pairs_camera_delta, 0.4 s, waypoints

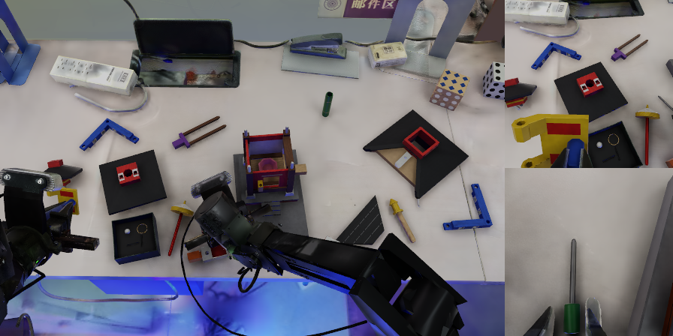R -64 95 919, -28 -15 95, 90 -40 20, 20. L -280 60 699, 14 -43 89, 99 13 -9, 10. Camera 862, -1 -48 -88

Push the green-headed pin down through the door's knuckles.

R: position x=+0 y=+1 z=+1 rotation rx=+0.2 ry=+0.2 rz=+0.2 grip=-20 | L: position x=+0 y=+0 z=+0 grip=-10
